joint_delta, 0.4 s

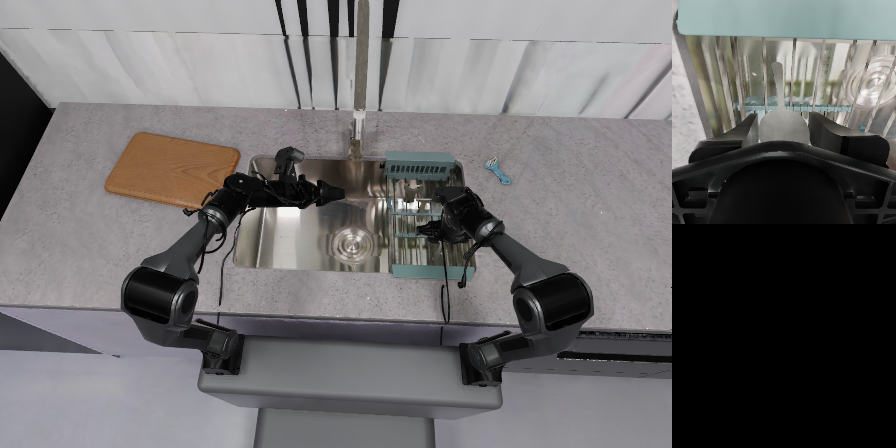R joints 21 87 -52 -9 51 24, 280 -224 268, 23 2 -97, -3 100 2, 42. L joints -15 82 -55 -72 49 40, 304 56 414, 32 -82 -48, 38 57 -73, 53. Camera -193 18 1177, 48 3 -87, 4 -100 -1

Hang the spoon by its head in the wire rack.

R489559566481374525458 L500500500500500500501
